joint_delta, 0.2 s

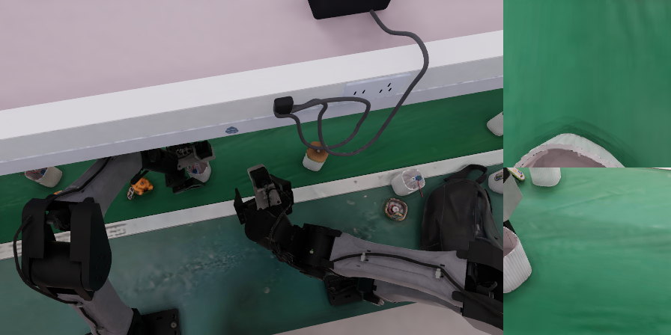R joints 59 73 33 3 41 26, 259 -52 131, 87 18 -46, 20 -98 0, 83. L joints -15 115 77 -42 37 70, 358 82 39, -2 -60 -80, -100 -1 4, 78. Camera 55 -4 804, 35 -7 -93, -19 -98 0

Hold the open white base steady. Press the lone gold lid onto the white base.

R500511492527494489499 L521470533442500524501
